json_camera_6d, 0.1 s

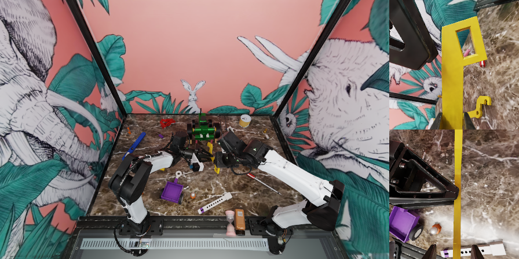R 110 152 735, -33 31 89, 94 9 32, 32. L 80 142 801, 97 21 8, -23 87 44, 18. Camera 880, 2 -63 -77
{"right": {"position": [0.110, 0.152, 0.735], "rotation": [-0.015, -0.947, 0.322, 0.944, 0.093, 0.318], "gripper": 0.032}, "left": {"position": [0.080, 0.142, 0.801], "rotation": [-0.023, 0.443, -0.896, -0.228, 0.871, 0.436], "gripper": 0.018}}

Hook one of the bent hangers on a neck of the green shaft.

{"right": {"position": [0.107, 0.159, 0.751], "rotation": [-0.014, -0.947, 0.320, 0.943, 0.094, 0.319], "gripper": 0.032}, "left": {"position": [0.080, 0.142, 0.801], "rotation": [-0.023, 0.443, -0.896, -0.228, 0.871, 0.436], "gripper": 0.000}}
